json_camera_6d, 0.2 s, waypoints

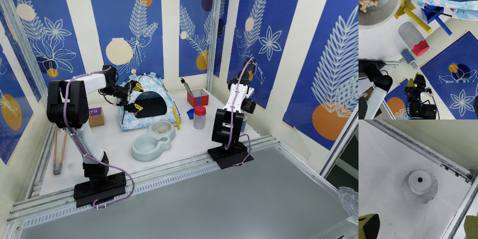R 339 -56 1005, 38 37 85, 80 33 -50, 72. L -188 -100 937, 76 23 61, -2 -93 37, 93. Camera 670, 0 -84 -55
{"right": {"position": [0.339, -0.056, 1.005], "rotation": [0.463, -0.870, 0.170, 0.802, 0.329, -0.499], "gripper": 0.072}, "left": {"position": [-0.188, -0.100, 0.937], "rotation": [-0.649, 0.298, 0.700, -0.021, -0.927, 0.374], "gripper": 0.093}}

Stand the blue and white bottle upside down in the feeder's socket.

{"right": {"position": [0.339, -0.056, 1.005], "rotation": [0.462, -0.871, 0.168, 0.802, 0.329, -0.499], "gripper": 0.070}, "left": {"position": [-0.188, -0.100, 0.937], "rotation": [-0.648, 0.298, 0.701, -0.021, -0.927, 0.374], "gripper": 0.093}}
